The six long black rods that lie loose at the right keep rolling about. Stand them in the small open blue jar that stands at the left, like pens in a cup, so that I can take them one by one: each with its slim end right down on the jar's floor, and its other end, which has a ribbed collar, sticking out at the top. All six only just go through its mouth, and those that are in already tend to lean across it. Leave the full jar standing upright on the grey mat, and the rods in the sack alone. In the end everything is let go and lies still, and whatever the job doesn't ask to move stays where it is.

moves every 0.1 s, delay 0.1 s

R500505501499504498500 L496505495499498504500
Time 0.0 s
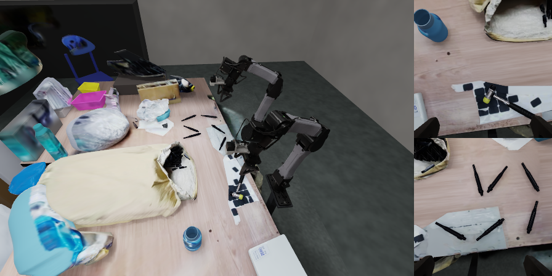C543 R520660518451587496489499599092 L535662381452588496487498599092

R500511503499509497500 L492510491497496508500
R499521506498515495500 L486519483495494515500
R498529508498521493500 L480518475493491521500
R497520507499517496500 L479507476493492521500
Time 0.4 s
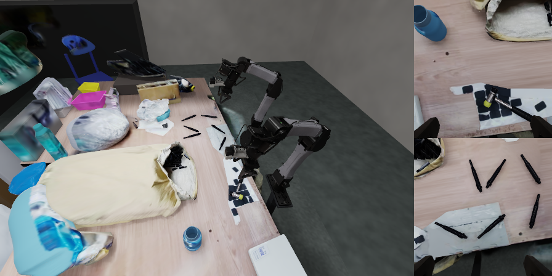C543 R520665518455589498497501600092 L534670380450586494486498599092

R496519507499517498500 L472503473492492522500
R495522509499518498500 L468504470492492523500
R496528509499518497500 L471511468492491523500
R496528510499518497460 L470511466492491523500
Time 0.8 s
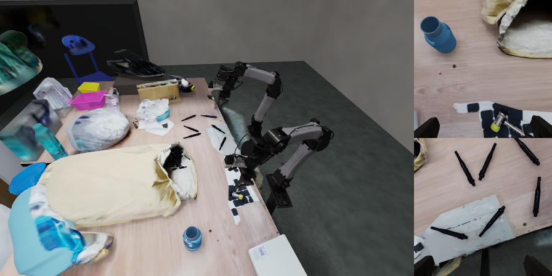C543 R520673520461592503513503599092 L529679374439578487480500598092

R495529510500518498460 L468507466491491524500
R494530510500518498478 L467504465491491525500
R495522509500514499500 L473495472492493521500
R494523509500514499500 L473496471492493521500
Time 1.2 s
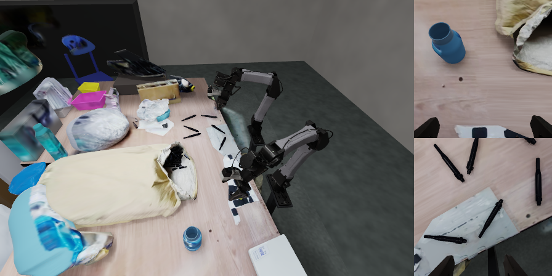C543 R520684523468594507530503595051 L522690366429567479473501596092

R494527510500515498500 L472501469492493521500
R496536511500517496500 L472514466493492520500
R496527510500514497500 L478508473495493516500
R496526510500515498500 L476502472493493519500
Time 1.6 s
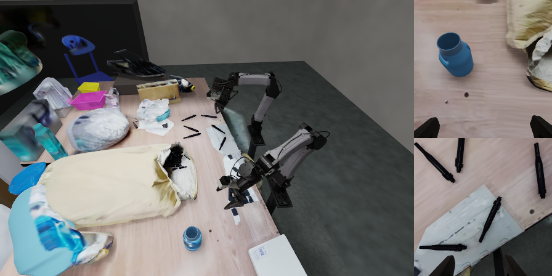C543 R519692524472596509540503592051 L517698360424559473468502595092

R495527511500516498500 L474499470492492522500
R497535512500518496500 L474509467492491522500
R498529511501514496500 L481504473493492518500
R498528511501515497500 L480498473492492521500
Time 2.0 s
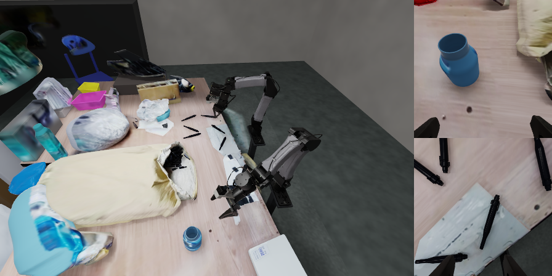C543 R518701526477597511551503586051 L511708354420551468464501593092

R498528512501516497500 L478493471490492524500
R499532512500517496500 L479502471491491523500
R500527511501515496500 L486498476493492519500
R500523509501512497500 L488489480493493519500
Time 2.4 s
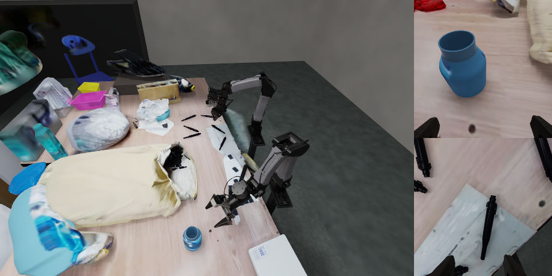C543 R517710527482598512562502579051 L506717348417540462459501591092

R501520508502509498500 L489483482492494519500
R502521508502507498500 L492491483494494516500
R503520508502506498500 L495495485495494513500
R503517508502506498500 L496492487496495512500
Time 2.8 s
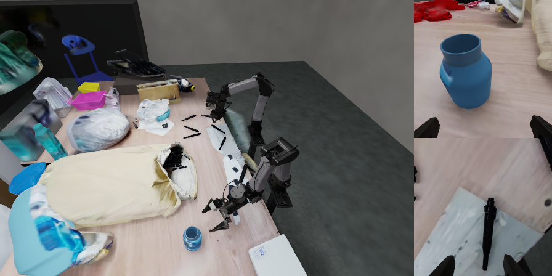C543 R516716528484598513567501574051 L502719345414530458456500590092

R503515507502505498500 L497490488496495511500
R503514507502505498500 L497490488497496510500
R504514507502504497500 L497492488497496509500
R505514507501504497500 L496494488497496509500
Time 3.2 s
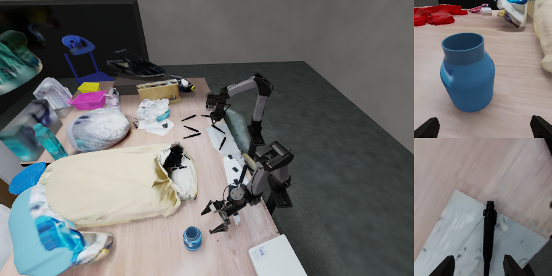C543 R516720529484598513569501573051 L501721344414526457455500589092

R505512506501504497500 L496493489497496509500
R506509506502504497500 L496488489497496508500
R505507505502503498500 L496484490497496508500
R506506505502503497500 L496482490498496508500
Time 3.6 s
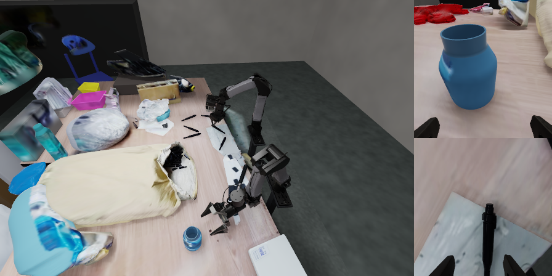C543 R516721529484598513570502571051 L501724344414524456454500589092

R507506504502502497500 L497484491498497507500
R506505504502502497500 L497486492498497507500
R507505504502502497500 L498488493498498505500
R506504504501502497500 L500494494499498503500
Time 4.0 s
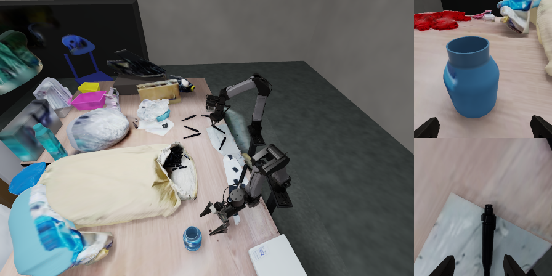C543 R516722529485598514571501571051 L500721342413520454453499588092

R505503503 L501499497
R503502502
R503501501 L500502500
R502500500
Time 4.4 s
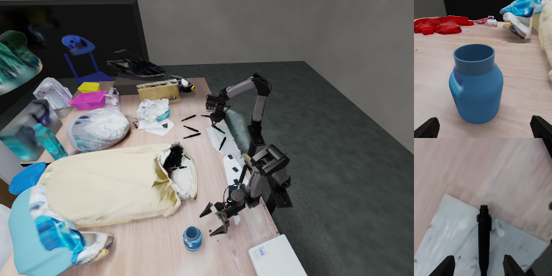C543 R517723530486598515572499570051 L500719341414517452451499587092

R502500500
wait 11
R496509506
R492518513
R490524514 L494506493500500501500
R488524511 L488511485499500502500
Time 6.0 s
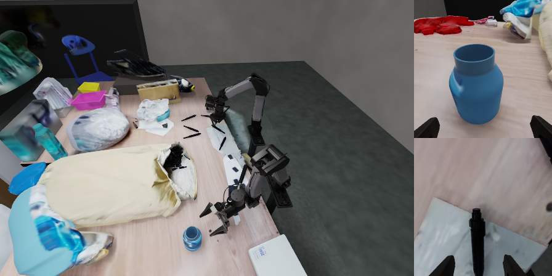C543 R517727533491598515573497568051 L500719341414517452451499587092

R487518506501497505500 L479512479498500503500
R487514503501497505500 L474507477497501505500
R487511502500498505500 L471497480496501507500
R489509502500498505500 L471493483496502507500
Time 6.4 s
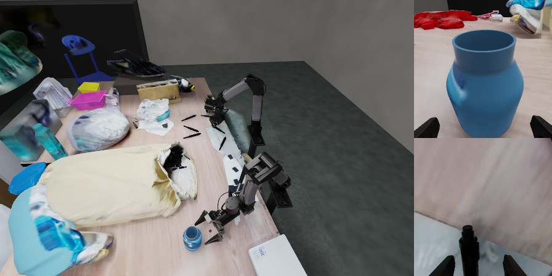C543 R517733535492599515574496568051 L493726334415518450449499586092

R491509501500498505500 L477493489497502506500
R492509500500497504500 L482495492497502504500
R491510499500497504500 L488498495498502503500
R492512499500497504500 L490500496
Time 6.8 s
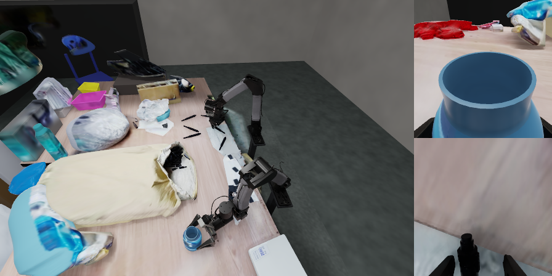C543 R516735536490598515574497568051 L486725329414511450449499586092

R493512499500498503500 L494500498
R493511499500498503500 L497500500
R494511499500498503460 L499501501500502500460
R494511499500498502460 L499501502500502500460
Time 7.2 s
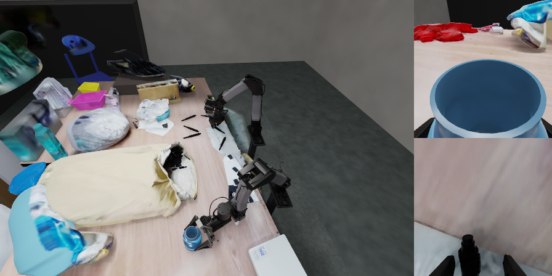C543 R515735536488598515573498568041 L484724328414510450450499586087

R498510499500498500470 L500501501500502500460
R500510498500498500485 L500501501500502500460
R500510498500498500486 L500501501500502500460
R500510498500498500486
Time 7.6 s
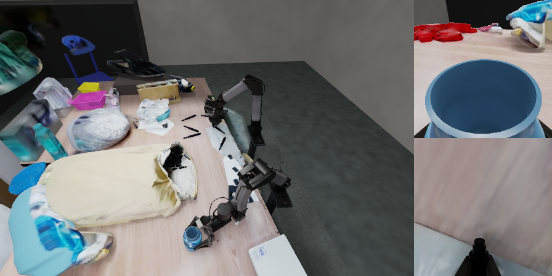C543 R514735536487598516573499568015 L484724328414510451450499587083

R500499498 L500491501
R500488498 L500481501
R500474498 L500468501
R499461498 L500457501
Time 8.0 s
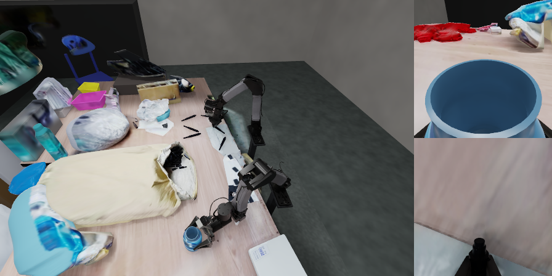C543 R515735536488598515573498568015 L484724328413511451451498587083

R495462499 L500458501
R494470499500498504490 L500461501498500503490
R497482499 L501469501497500504490
R498488498 L501473501497500504490
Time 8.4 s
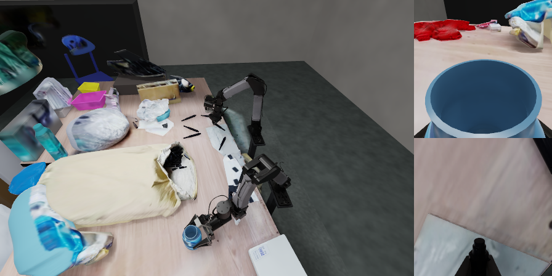C543 R515728536489598515573498568015 L483721328414515452451498587083

R495487499500498503490 L501470501496500506490
R494487499501498504490 L500468501496500506490
R493488500501498504490 L500468501496500506490
R494490500500498504490 L500473501496500506490
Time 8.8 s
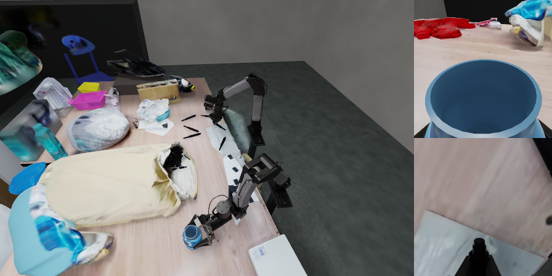C543 R515727536489598515573497568015 L484719328414515452451498587083

R496495499 L500485501498500504490
R498499498 L500496501
R499501498
hold
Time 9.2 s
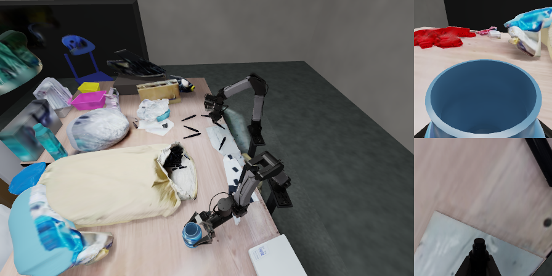C543 R514725536487598516572499569015 L484714328413512452451498587083

hold
R497488496 L502489509500501499490
R495476493500498501490 L504480517501502498490
R490467486499494503490 L504476529502504497490
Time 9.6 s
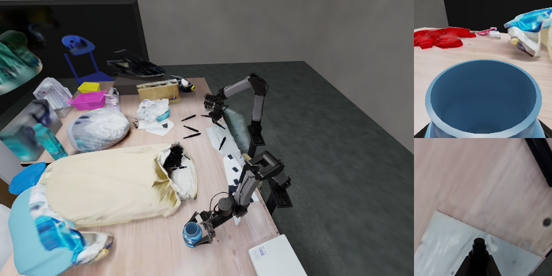C543 R514724536487598516572499569015 L485713328413512452451498587083

R488466479499490504490 L501475538502506496490
R489469474498487504490 L498485546503508494490
R490475472498486503490 L499499548504509491490
R490477472498486504490 L501507547504509490490
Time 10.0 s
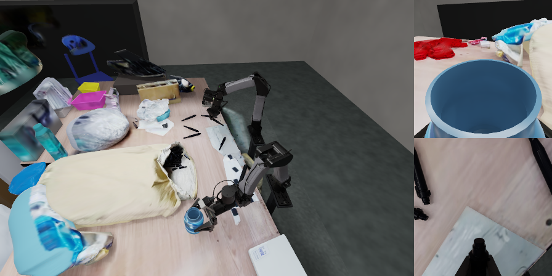C543 R508712531479597514565503576015 L485700340410509458457499590083

R488478472498485504490 L502509546504509490490
R487477471498485505490 L502508547504509491490
R486476470498485506490 L502505547503509492490
R486477469498484506490 L502505547502510493490
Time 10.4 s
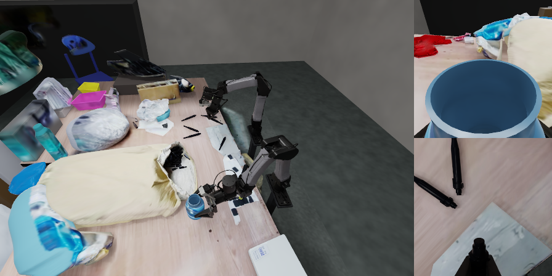C543 R504705522472596509553507585015 L486699354406513467467499594083

R486477468498484507490 L503506547504510493490
R485476467498484507490 L504507547506510494490
R485476466498484507490 L505508549507510494490
R484475464498484507490 L505508549511511495490
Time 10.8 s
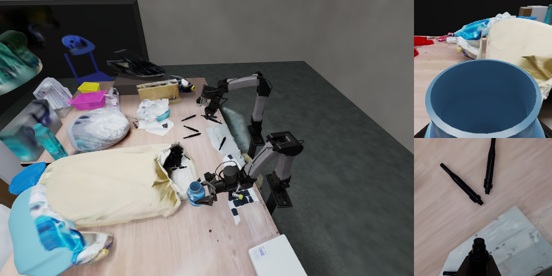C543 R500698513465594503538511592015 L487696369404515478477498597083

R484477463497484507490 L505509549513512495490
R485481464498485506490 L506509545514511495490
R485484463498484505490 L507510546516511495490
R484486461498484505490 L507511547517512494490
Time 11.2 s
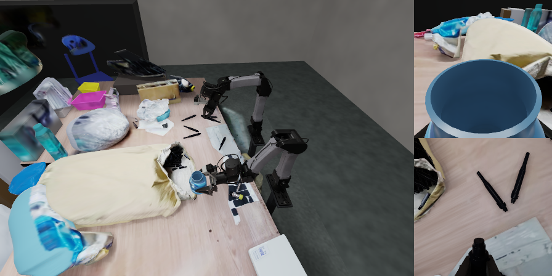C543 R496687501456590494519516597015 L488695385402516492490487599083

R483490463498484504490 L507511544516511494490
R484492461498484504490 L507511545516512494490
R483491459498483504490 L509512546517512494490
R484492461498484505490 L508512543516511494490
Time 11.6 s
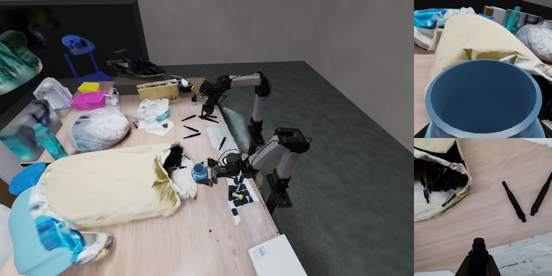C543 R492681491452587487505518598015 L490695396401516504500475597083

R484491459498484505490 L509511544516512494490
R484492457498483506490 L509508546517512495490
R484493460498485506490 L509507542515511496490
R485494458498483506490 L509505544516511496490
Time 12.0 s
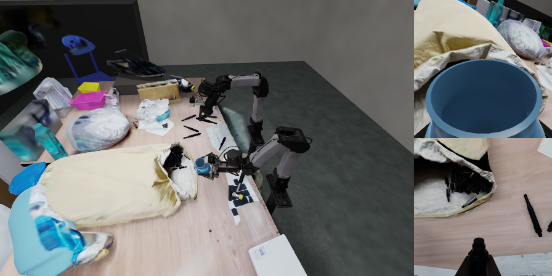C543 R490676480450584478488518598015 L492697409403519518509461592083

R483493456498483507490 L509502544517511497490
R483493460497484507490 L508501539516510498490
R484494458497483508490 L508503542516510498490
R484494456497482509490 L509506544517511497490
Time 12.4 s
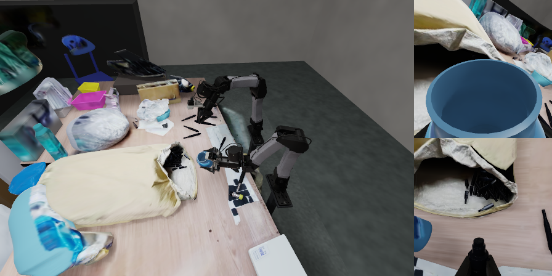C543 R488673469450581470472518594015 L495698421406517530518448584083

R483494459496484509490 L507508540515510496490
R483494456496483510490 L507514540516510494490
R483494455495482511490 L508516541517509493490
R483495459495484511490 L507516537516508493490
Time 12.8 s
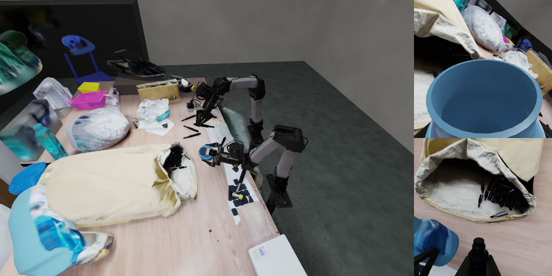C543 R487670458452578460455517588015 L498698435410512543525435571083

R485496457495482511490 L508516539517508493490
R486496456495481512490 L508516540518508493490
R486496460495483511490 L507514534515507493490
R489497459495482511490 L507516535517506492490
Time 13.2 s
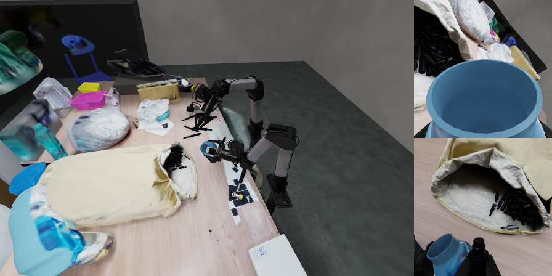C543 R487670450454575453442515580015 L501701446415510552527424559083

R490498458494480512490 L507515536519505492490
R490499463494483511490 L505514531516504493490
R491502463494483511490 L504516531514503493490
R492506465495484511490 L502513528513501496490
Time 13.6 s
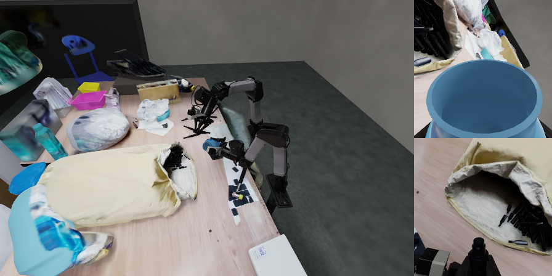C543 R488669443457571444429512570015 L505706456420508560525415545083

R493510466495484510490 L501514529512500497490
R493514471496487507490 L498511523509500498490
R493522476497490504490 L495502512507498499490
R492525479497492503490 L492496504505497501490
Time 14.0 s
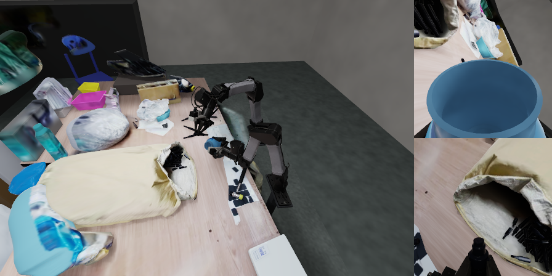C543 R488668437459566437421508560015 L508711464423507563523410537083

R493528480497493503490 L492498503503497501490
R493525481497494503490 L493501503502497500490
R492522481496495503490 L493502503
R492518482496495503490 L494503504
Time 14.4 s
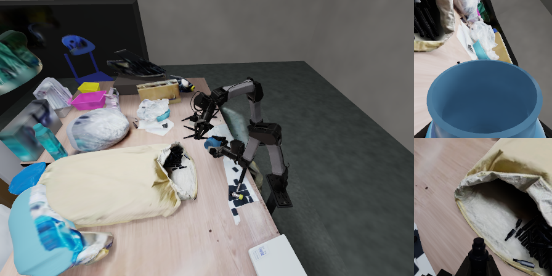C543 R488674436461566436418507557015 L507709464422504562523409535083

R492518483496495503490 L495504504
R493519483497495503490 L498506503
R494520483497496502490 L499505501
R494518484497496502490
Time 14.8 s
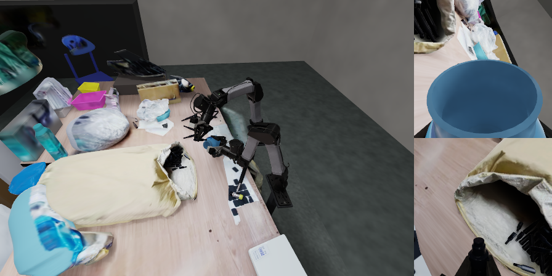C543 R488676435461565435417506556015 L505710465421504561522409534083

R494515485497497501490
R494514487497497501490
R494514487497497501490
R494514487497497501490
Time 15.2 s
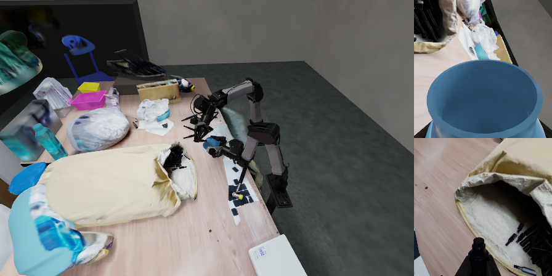C543 R488676434461564434417506555015 L505710465421504561522409535083

R494514488498497501490
R495512489498498501490
R496505492
R497498495
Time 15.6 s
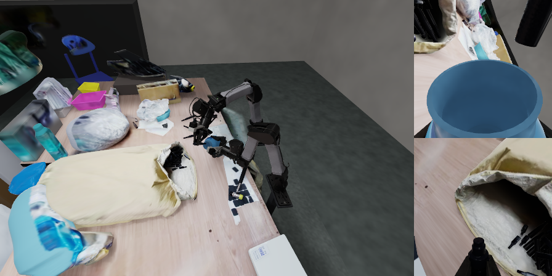C543 R487681432463564433416507553015 L505710465421504561522409535083

R497495498
R498497500
hold
hold
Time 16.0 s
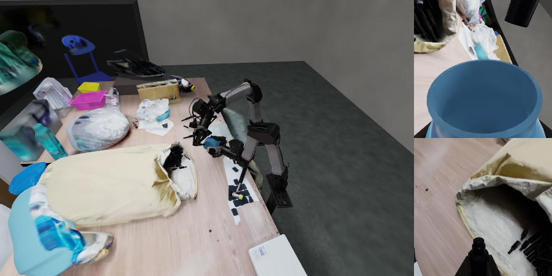C543 R486680431462562432415506553015 L505710465421504561522409535083

hold
R503508504
R505515507
R509518512
R510508516
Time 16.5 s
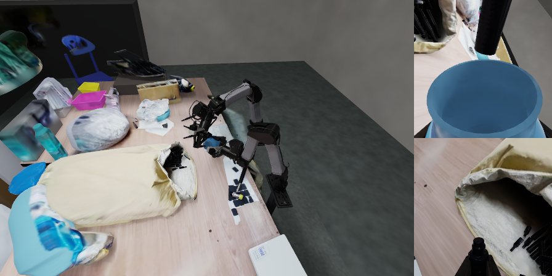C543 R488686431464565433415508553015 L505710465421504561522409535083

R511497519500500503490
R511491522500500503490
R512495525502500502490 L500498500
R513502528503500501490 L501498500
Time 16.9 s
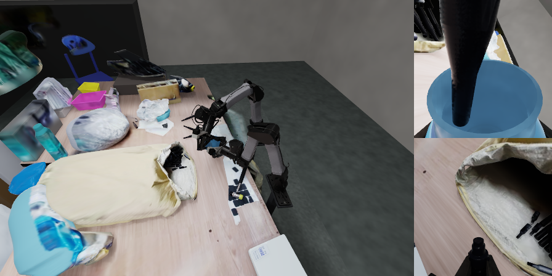C543 R492693435467568434415509552015 L505711465421504561521409534083

R516508530505500500490 L500498500
R518512532506500499490
R517510529505500499490 L501498500
R515507527505500499490
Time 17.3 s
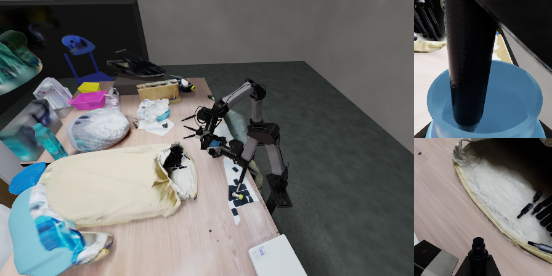C543 R497700443469572438415509553015 L505711465421505561521409534083

R510500519504500500514 L500498500
R508500515503501500512 L498498496
R507500513503501499510 L498497496
R507499512503501499500 L498497497
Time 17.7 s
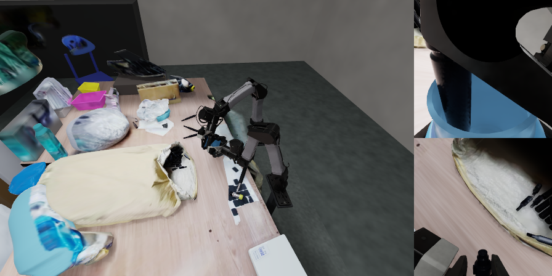C543 R498701446469573439415507552026 L506711466422505562522409534083

R507499512503502498500 L498497497
R506499512503502498500 L498497497
R510490521502502498500 L498497497
R512483529502502498500 L498497497
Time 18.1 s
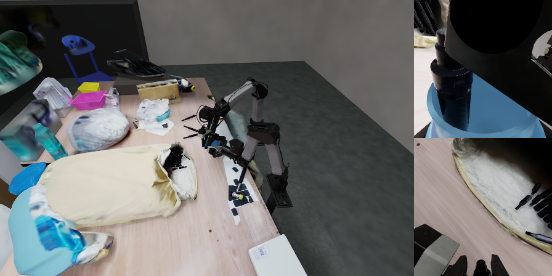C543 R499700447468573439415507552026 L506711466422505562522409534083

R513479536502504499500 L499498498
R515478538501505499500 L499498498
R516479536500506499500 L499498499
R512487524500504499500
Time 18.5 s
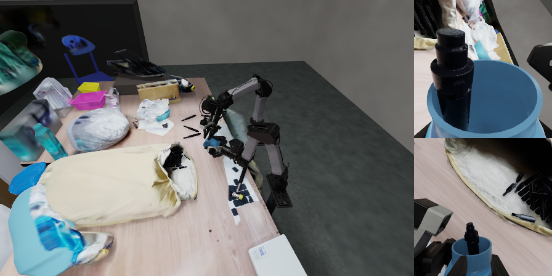C543 R502693459464573443419505558026 L506711466421505562522409534083

R511489524500506500500 L500499500496501503490
R510491529500509500500 L501499500491501507490
R511489538500513501500 L501499501488501510490
R506488528499510502500 L501499501490501508490
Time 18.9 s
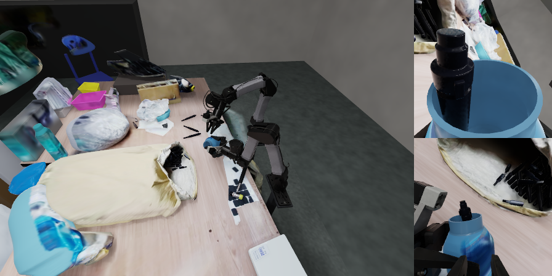C543 R505690469459573446423505564026 L506711465421504561524411538083

R504491528500511502500 L501499501485501511490
R504495532500513501500 L501500501479502515490
R506497542500516500500 L501500501474502519490
R504495532500513501500 L502500502479502515490
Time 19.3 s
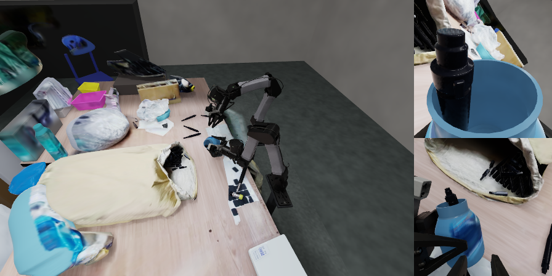C543 R508687480451572450431503572026 L505710465421504561535421550083

R503495531500512501524 L502500502478502516490
R504499534500512501524 L502500502476502518490
R505502543500515501512 L502500503472502520490
R504500531500511501500 L502500503478502516490
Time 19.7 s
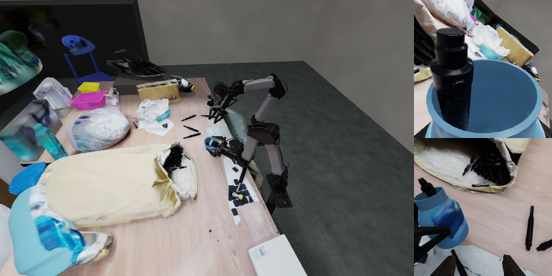C543 R509686492443571458442502581049 L505710465421504561547440565083

R504500528500509502500 L502500502477502517490
R504502531500509502500 L502500502475502518490
R506505540500512503500 L502500502472502520490
R503501527499507503500 L502500502479502516490
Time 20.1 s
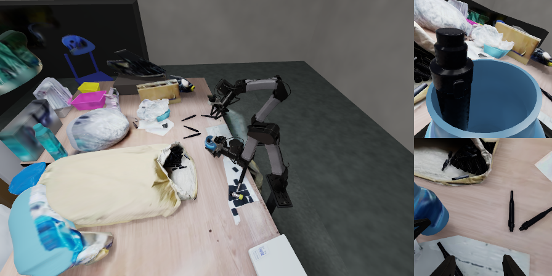C543 R512687504437571467454501589049 L505710465421504561556466575083

R502501524499506504500 L502500502478502516490
R501503526499506505500 L502500503476502518490
R503506536499509505500 L502500502472502520490
R498500525500506506500 L502500502478502516490
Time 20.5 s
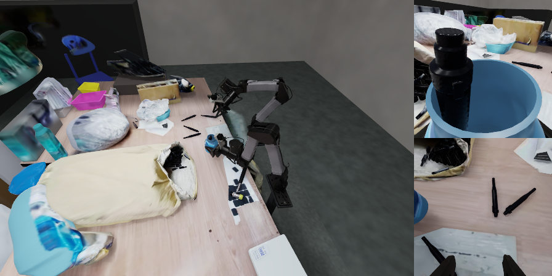C543 R515691515434571475466501594049 L505711465421504561561493579083

R495499524500505508500 L502500502478502516490
R495501527501506509500 L502500503476502518490
R497505536501509509500 L502500502472502520490
R494500527502506508500 L502500502478502516490
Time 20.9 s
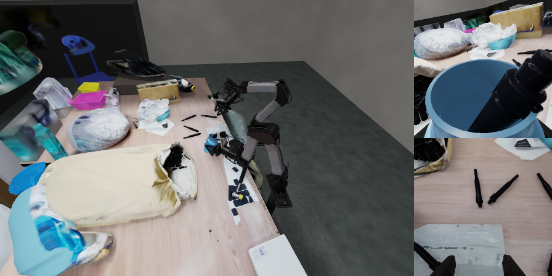C543 R517695525431571482477502597049 L505711465421505561560521577083

R493500526502505509500 L502500503478502516490
R493503529502506510500 L502500503476502518490
R495511537502509509500 L502500502473502520490
R493505528502506508500 L502499503479502515490
